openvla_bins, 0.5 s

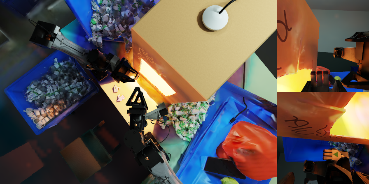R 2 1 618, 6 -98 21, 15 21 97, 81. L -14 -63 654, 75 39 -54, -54 82 -16, 32. Camera 974, 0 -7 -100

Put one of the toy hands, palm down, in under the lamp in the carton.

128 126 127 130 123 131 224 122 129 121 127 137 129 74
